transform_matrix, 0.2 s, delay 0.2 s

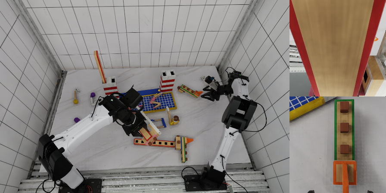R 489 -393 66, 32 67 -67, 90 -44 -2, 55. L 196 -9 197, -16 -51 -84, 56 -75 35, 31. Camera -99 -2 933, 55 -2 -83, -4 -100 0
right matrix: 0.308 0.898 0.316 0.489 0.596 -0.440 0.671 -0.393 0.741 -0.018 -0.671 0.066; gripper: 0.055
left matrix: 0.815 0.557 -0.160 0.196 0.414 -0.753 -0.511 -0.009 -0.405 0.350 -0.845 0.197; gripper: 0.031

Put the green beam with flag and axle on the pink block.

right matrix: 0.292 0.898 0.329 0.496 0.601 -0.440 0.667 -0.390 0.744 0.003 -0.668 0.062; gripper: 0.056
left matrix: 0.815 0.557 -0.161 0.196 0.415 -0.754 -0.510 -0.009 -0.405 0.349 -0.845 0.197; gripper: 0.000
